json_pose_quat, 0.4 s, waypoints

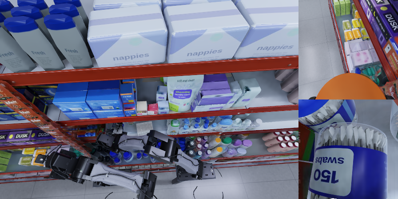R 254 217 33, 67 15 -73, -14 -94 -32, 72. L 58 443 213, 21 77 -60, 97 -25 3, 68. Camera -84 11 980, 51 -1 -86, -6 -100 -2
{"right": {"position": [0.254, 0.217, 0.033], "rotation": [0.129, -0.921, 0.123, -0.346], "gripper": 0.072}, "left": {"position": [0.058, 0.443, 0.213], "rotation": [0.263, -0.703, -0.555, -0.359], "gripper": 0.068}}

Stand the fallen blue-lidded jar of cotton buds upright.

{"right": {"position": [0.252, 0.209, 0.063], "rotation": [0.108, -0.923, 0.092, -0.357], "gripper": 0.067}, "left": {"gripper": 0.064}}
